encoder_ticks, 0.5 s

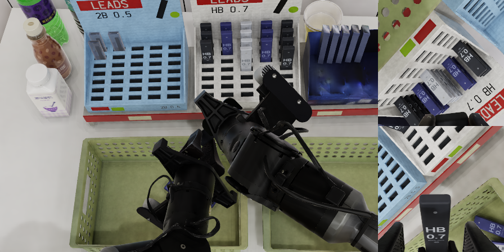R joints 58 102 -98 -29 60 105, 325 36 231, 60 21 -77, -45 -70 -55, 35. L joints -67 88 -49 84 56 107, 317 83 175, 91 -1 -42, 30 72 63, 19. Camera -3 -3 879, 44 14 -89, 10 -99 -10
2703,3208,935,1714,2729,3246,35,1291,3046,1490,3008,2686,3270,19

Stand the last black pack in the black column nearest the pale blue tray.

2689,3227,947,1714,2691,3246,35,1291,3046,1490,3008,2686,3270,7
